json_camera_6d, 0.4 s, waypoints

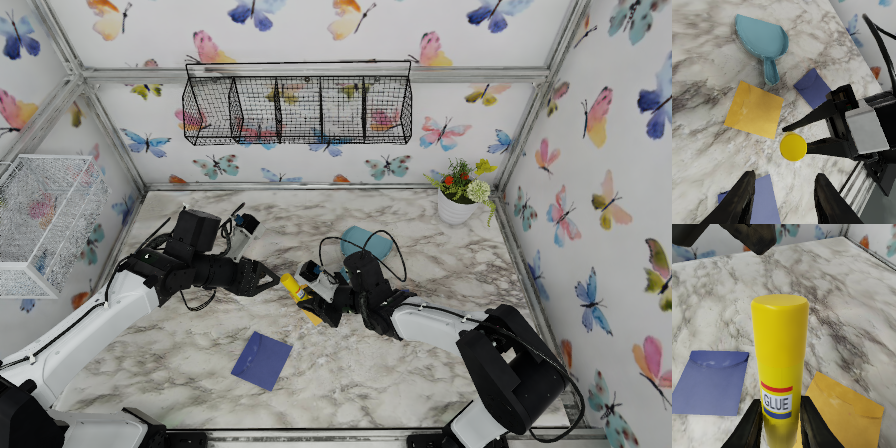R -69 165 836, -83 9 55, 33 -72 61, 24. L -140 108 771, 68 19 71, 70 14 -70, 40. Camera 876, 0 -64 -77
{"right": {"position": [-0.069, 0.165, 0.836], "rotation": [-0.451, -0.686, -0.570, 0.326, -0.722, 0.611], "gripper": 0.024}, "left": {"position": [-0.140, 0.108, 0.771], "rotation": [0.233, -0.972, 0.035, 0.698, 0.142, -0.702], "gripper": 0.040}}

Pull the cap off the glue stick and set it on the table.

{"right": {"position": [-0.069, 0.165, 0.836], "rotation": [-0.451, -0.686, -0.570, 0.326, -0.722, 0.611], "gripper": 0.000}, "left": {"position": [-0.102, 0.117, 0.799], "rotation": [0.236, -0.971, 0.023, 0.700, 0.154, -0.698], "gripper": 0.040}}
